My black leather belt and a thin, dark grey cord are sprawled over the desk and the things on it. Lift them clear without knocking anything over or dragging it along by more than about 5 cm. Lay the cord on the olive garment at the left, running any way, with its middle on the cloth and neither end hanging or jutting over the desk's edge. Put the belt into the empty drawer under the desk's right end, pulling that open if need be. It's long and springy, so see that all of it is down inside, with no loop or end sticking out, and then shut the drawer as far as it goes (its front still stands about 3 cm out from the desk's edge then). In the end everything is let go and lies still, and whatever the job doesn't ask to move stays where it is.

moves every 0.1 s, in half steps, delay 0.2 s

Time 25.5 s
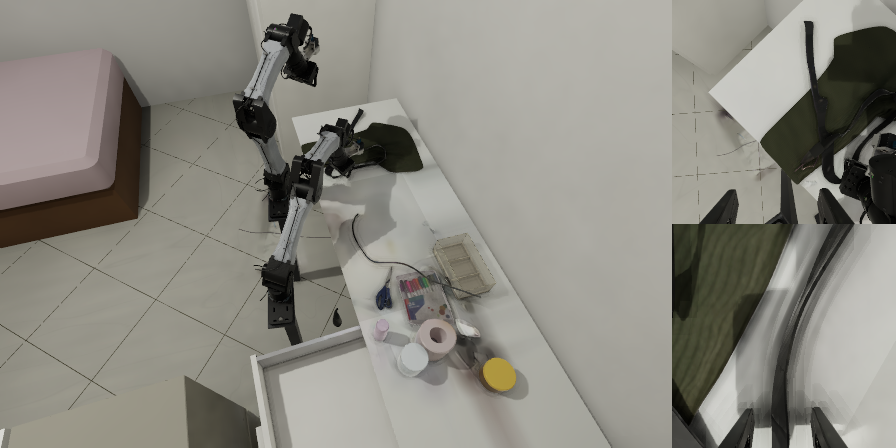C556 R511763490521596516564498423039 L476685527524587543588500452050

R491518496497498506461
R488518498497498506461
R491518494497498506483
R491518492497500506493
R491516492497500504493
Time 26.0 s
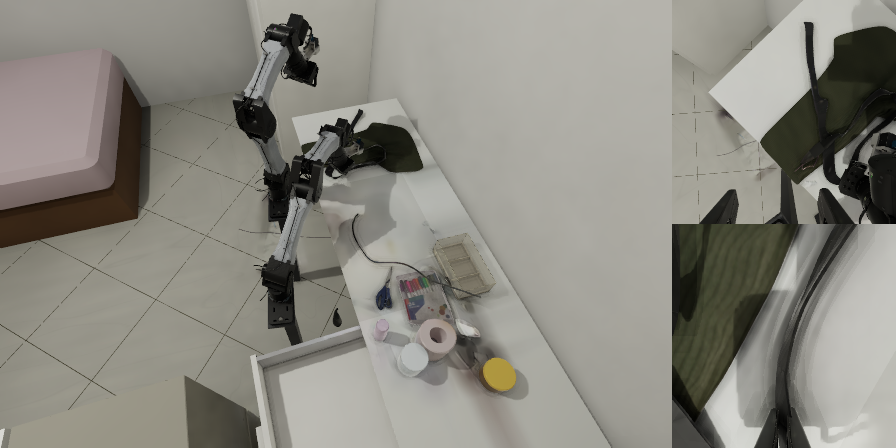C556 R511763490521596516565499424008 L476685527524587543588500452050

R493516493495500503493
R493516493
R493516493
R493516493
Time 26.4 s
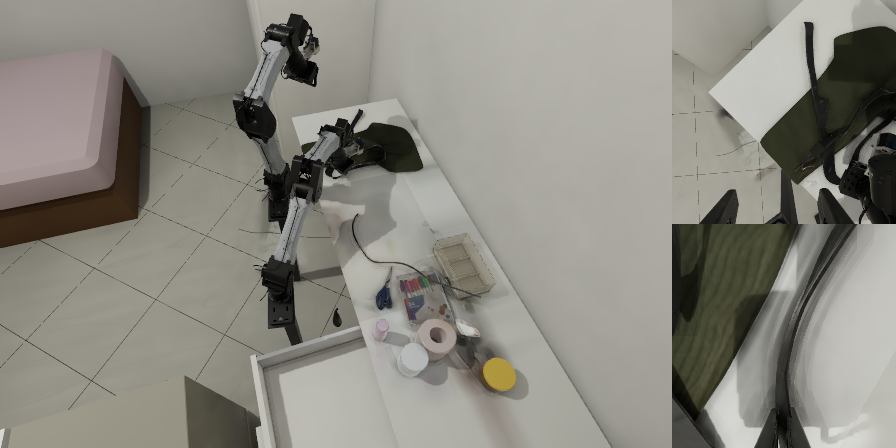C556 R511763490521596517564499424008 L476685527524587543588500452050

R493516493
R493516493
R495516493
R495514495
R495514495
R495514495
R495514495
R495514495
R495514495
R495514495
R495514495
R495514495
R502470500503498494493
R509424504510496488493
R533390500515496483493
R553356498522494480493
R553358502522496480493
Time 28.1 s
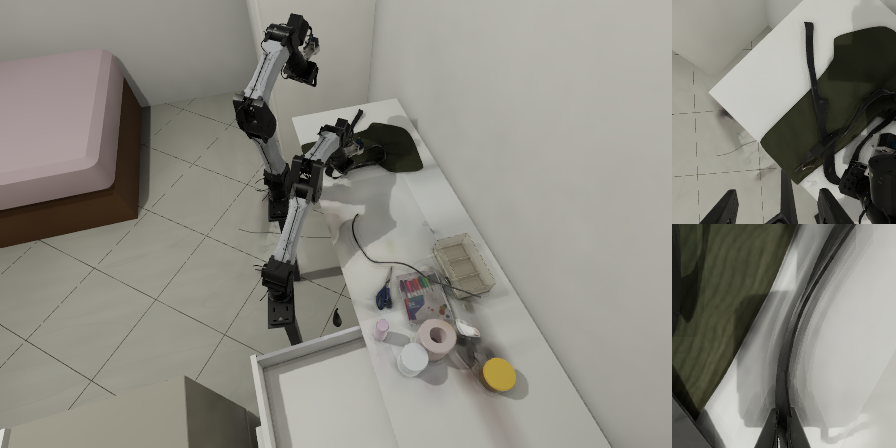C556 R511763490521596517564499423008 L476685527524587543588500452050

R548364507524496480493
R567374498525500484493
R585382489527500487493
R605380483530500489493
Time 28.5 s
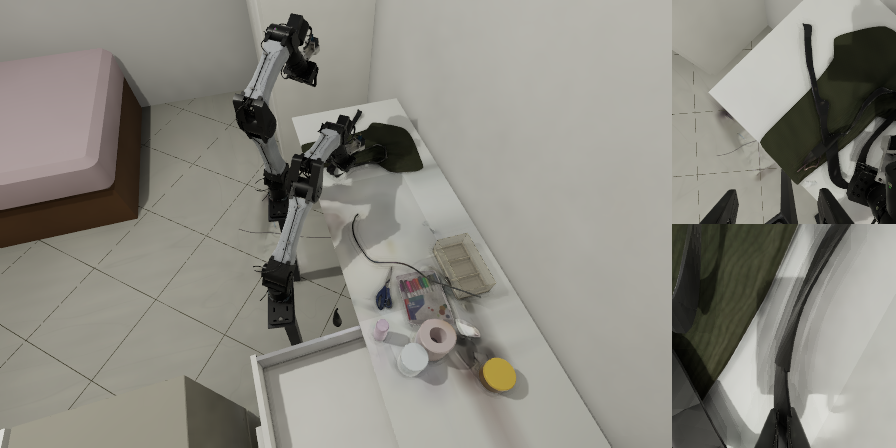C556 R513757489522596519566499425008 L476685527524587543588500452050

R589382490529500487493
R564382504527498487493
R558382503529496487493
R566378496530494489493
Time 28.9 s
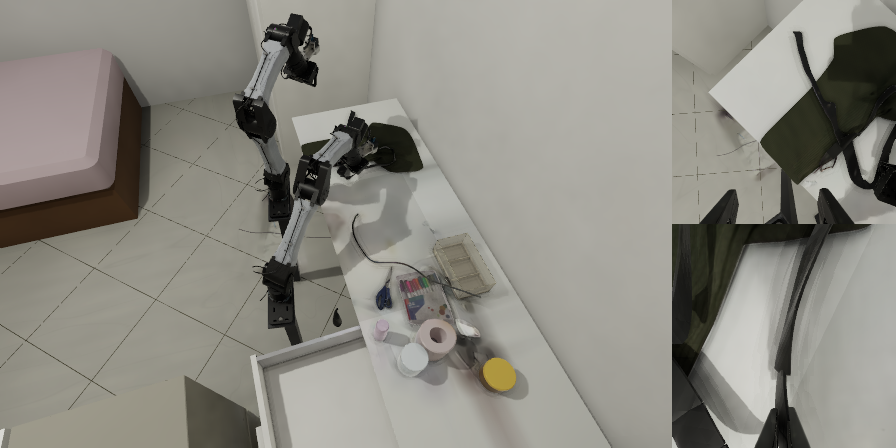C556 R525755484522595521564502423008 L476685527524587543588500452050

R586370486533494488493
R582372487531498485493
R567380492527498485493
R557378490524498480493
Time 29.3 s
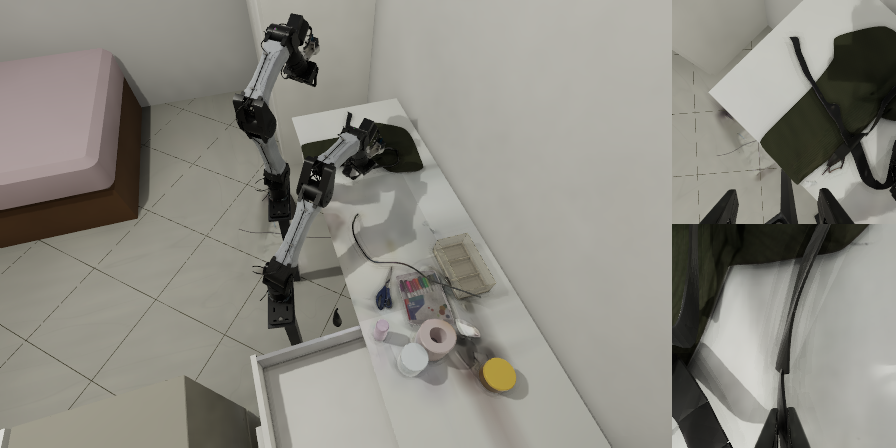C556 R529753483519595525565507425008 L476685527524587543588500452050

R563372481522498478493
R577362470523500476493
R572364475523500476493
R563374481523502476493
